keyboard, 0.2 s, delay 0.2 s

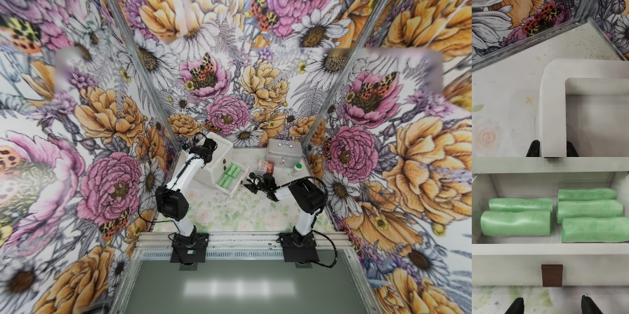R 84 833 468, -80 40 45, 50 2 87, 46. L -254 640 514, -59 68 44, 50 -11 86, 17. Camera 901, 1 76 65, 100 -1 0

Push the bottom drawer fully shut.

R> a8 f7 w6 L> x14
